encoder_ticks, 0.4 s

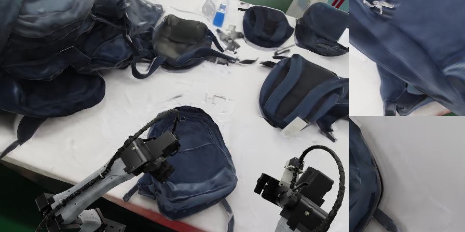R joints -22 77 98 -83 -7 -11, 266 -318 322, 49 -7 -87, -17 -99 -2, 93. L joints -37 84 93 -82 -6 -11, 244 66 263, 29 -10 -95, -41 -91 -3, 89. Camera 2 1 1014, 51 7 -86, 28 -95 9
1792,2919,3162,1106,1968,1925,93,1629,2999,3106,1112,1985,1918,89

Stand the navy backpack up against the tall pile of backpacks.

1758,2919,3162,1106,1968,1925,93,1535,3077,3143,1146,1972,1876,84
